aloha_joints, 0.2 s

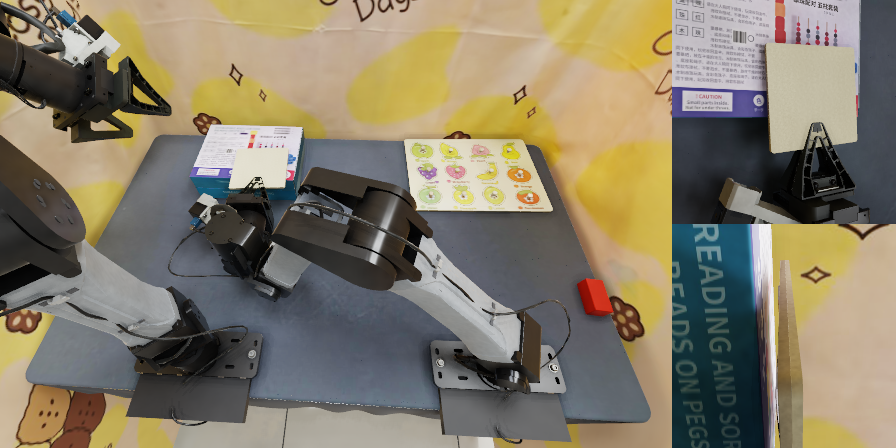R joints 71 141 73 68 69 -90, 313 187 82, 100 3 0, 0 0 100, 6. L joints 34 88 92 -87 36 25, 283 315 257, 41 -42 -81, 1 -88 47, 91. Camera -88 3 558, 54 4 -84, 5 -100 -1
[0.600, 1.530, 1.606, -1.519, 0.620, 0.445, 0.99, 1.240, 2.466, 1.272, 1.192, 1.207, -1.568, 0.07]

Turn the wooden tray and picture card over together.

[0.600, 1.530, 1.606, -1.519, 0.620, 0.445, 1.00, 1.240, 2.467, 1.273, 1.194, 1.207, -1.568, 0.00]
